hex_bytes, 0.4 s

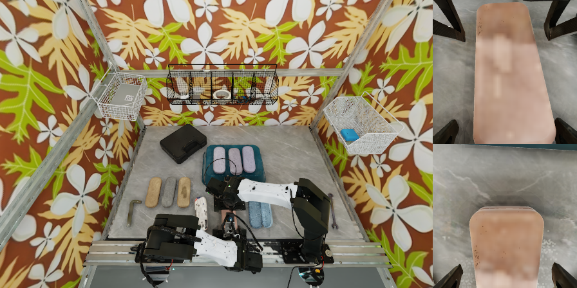R 48 819 300, -2 99 15, 100 1 5, 88. L 46 839 209, 0 67 74, 100 1 -1, 91. Camera 864, -1 77 64, 100 1 0

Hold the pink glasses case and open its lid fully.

7FF8048098008008000AA7FE7FD80080080080004B
